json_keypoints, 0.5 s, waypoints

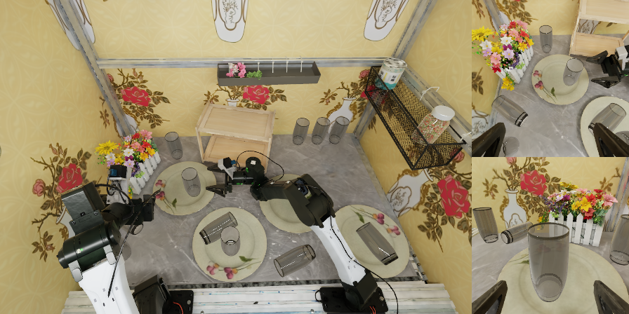R 412 164 108, 0 100 1, 100 0 0, 90. L 205 336 322, 79 -3 -61, -3 -100 1, 91. Camera -125 61 887, 64 0 -77, -2 -100 -1
{"right": {"points": [412.4, 44.5, 107.0, 357.4, 164.5, 107.8, 467.5, 164.5, 107.4]}, "left": {"points": [109.9, 339.8, 394.6, 203.3, 280.8, 322.0, 207.0, 391.3, 321.2]}}

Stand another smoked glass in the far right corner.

{"right": {"points": [410.6, 124.2, 101.7, 355.3, 244.2, 100.5, 465.8, 244.2, 98.2]}, "left": {"points": [109.7, 339.6, 394.2, 202.6, 280.0, 321.6, 206.8, 390.5, 320.5]}}
